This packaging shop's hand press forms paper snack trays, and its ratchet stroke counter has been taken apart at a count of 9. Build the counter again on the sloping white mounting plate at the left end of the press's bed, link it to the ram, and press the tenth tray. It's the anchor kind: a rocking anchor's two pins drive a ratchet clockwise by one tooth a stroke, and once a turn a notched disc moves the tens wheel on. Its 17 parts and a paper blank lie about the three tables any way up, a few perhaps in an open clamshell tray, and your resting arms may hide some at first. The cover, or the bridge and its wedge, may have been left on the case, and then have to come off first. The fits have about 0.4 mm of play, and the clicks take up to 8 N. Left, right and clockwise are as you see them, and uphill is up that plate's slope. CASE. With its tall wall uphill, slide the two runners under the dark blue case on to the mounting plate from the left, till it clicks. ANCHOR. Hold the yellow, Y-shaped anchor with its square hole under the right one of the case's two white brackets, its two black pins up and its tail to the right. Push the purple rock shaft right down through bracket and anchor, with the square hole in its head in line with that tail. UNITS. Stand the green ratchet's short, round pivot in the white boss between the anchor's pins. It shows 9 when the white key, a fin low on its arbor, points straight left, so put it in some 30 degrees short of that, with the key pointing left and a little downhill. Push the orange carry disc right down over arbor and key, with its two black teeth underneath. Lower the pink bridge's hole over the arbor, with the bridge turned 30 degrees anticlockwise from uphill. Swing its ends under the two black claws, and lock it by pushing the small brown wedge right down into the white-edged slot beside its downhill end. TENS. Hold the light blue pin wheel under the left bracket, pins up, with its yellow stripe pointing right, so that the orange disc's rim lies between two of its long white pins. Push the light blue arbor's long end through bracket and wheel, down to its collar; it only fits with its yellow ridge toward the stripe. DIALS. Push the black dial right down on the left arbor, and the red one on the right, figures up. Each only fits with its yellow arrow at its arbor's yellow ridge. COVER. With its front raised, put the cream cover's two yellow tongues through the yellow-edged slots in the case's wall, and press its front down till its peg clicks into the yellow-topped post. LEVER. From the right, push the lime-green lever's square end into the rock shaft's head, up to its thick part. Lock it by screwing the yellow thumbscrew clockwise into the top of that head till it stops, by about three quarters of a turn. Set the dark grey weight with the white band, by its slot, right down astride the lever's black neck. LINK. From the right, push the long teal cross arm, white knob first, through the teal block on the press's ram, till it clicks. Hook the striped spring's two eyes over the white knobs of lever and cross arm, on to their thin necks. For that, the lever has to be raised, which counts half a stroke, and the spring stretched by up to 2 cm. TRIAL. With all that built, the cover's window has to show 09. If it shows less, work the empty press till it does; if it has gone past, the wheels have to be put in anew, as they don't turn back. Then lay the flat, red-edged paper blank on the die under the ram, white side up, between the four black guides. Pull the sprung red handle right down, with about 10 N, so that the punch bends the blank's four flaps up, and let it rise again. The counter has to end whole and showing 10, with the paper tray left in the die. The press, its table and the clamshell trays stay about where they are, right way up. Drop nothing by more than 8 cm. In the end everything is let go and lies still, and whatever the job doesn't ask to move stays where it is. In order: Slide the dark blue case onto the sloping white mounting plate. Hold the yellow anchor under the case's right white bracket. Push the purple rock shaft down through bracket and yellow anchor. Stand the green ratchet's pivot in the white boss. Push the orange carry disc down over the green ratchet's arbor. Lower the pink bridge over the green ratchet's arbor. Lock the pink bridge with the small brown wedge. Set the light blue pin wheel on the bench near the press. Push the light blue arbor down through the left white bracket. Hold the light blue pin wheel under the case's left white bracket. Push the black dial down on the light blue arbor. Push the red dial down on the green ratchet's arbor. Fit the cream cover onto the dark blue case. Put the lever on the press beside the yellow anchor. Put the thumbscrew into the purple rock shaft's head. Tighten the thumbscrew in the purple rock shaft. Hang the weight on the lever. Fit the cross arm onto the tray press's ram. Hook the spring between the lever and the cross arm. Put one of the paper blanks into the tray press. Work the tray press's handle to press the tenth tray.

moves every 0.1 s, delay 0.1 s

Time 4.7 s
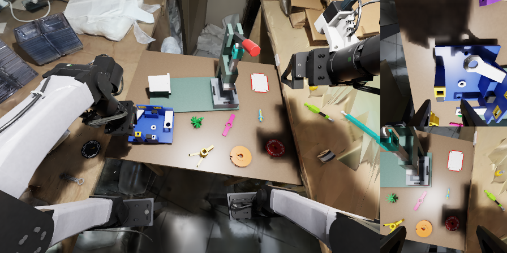C566 R569576315498588548600498507092 L456626301512599502503498600039

L500500497
hold
hold
hold
hold
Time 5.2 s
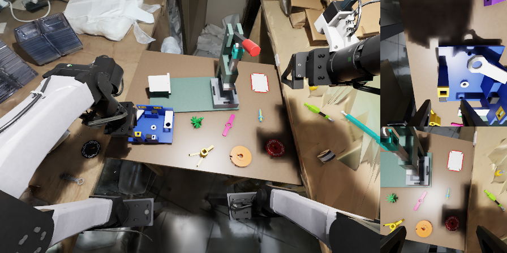C566 R569576315498588548600498507092 L456626300512599500503499600039

hold
L501502504502500499500
L503505508504499498500
L504511509504499498500
L505515512506499498500
L505518514506500499500
L505519515507500499500
L504518516507500499500
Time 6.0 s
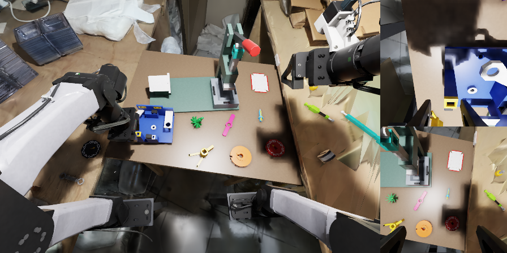C566 R569576315498588548600498507092 L457631297513599498502502600039

L504517515506500499500
L503515515506500499500
L503514515506500500500
L502510515506500500500
L502508515506500500500
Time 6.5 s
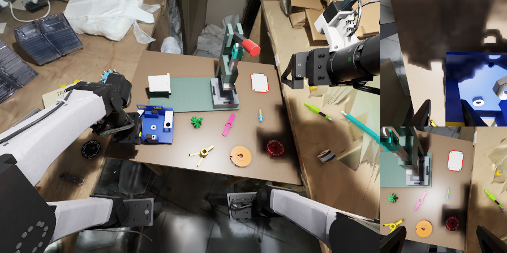C566 R569576315498588548600498507092 L458638297513599497503502600039

L502508514506500500500
L501507513505500500500
L501507512505500500500
L501507512505500500500
L501506509504500500500
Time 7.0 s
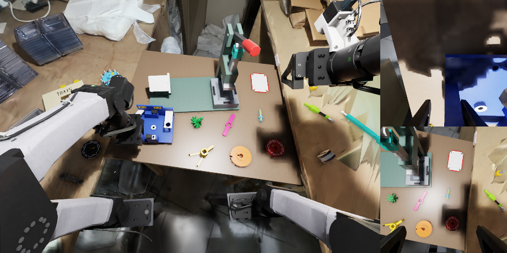C566 R569576315498588548600498507092 L458640297513599497503502600039

L501505507503500500500
L500503509503500500500
L500502510504500500500
L500502510504500500500
L500501510504500500500
L500501510504500500500
L500501510504500500500
L500501509504500500500
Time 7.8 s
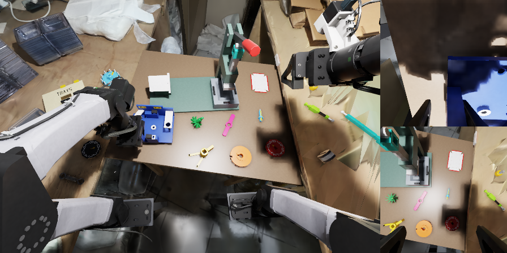C566 R569576315498588548600498507092 L458642297513599497503503600039

L500501508503500500500
L500500505
L500500502
hold
hold
